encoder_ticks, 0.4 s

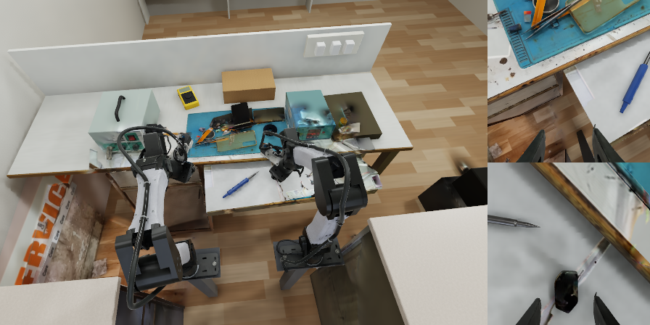R joints 6 92 49 -30 -10 -36, 315 -143 39, 27 20 -94, 68 -73 4, 45. L joints 8 68 52 -45 20 30, 294 189 162, 51 -27 -82, -45 -89 1, 41. Camera -192 17 910, 55 -3 -84, -9 -100 -2
2116,3098,2602,1712,1939,1641,45,2138,2826,2640,1541,2275,2385,41

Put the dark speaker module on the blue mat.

2103,3120,2577,1757,1917,1629,46,2138,2826,2640,1541,2275,2385,42
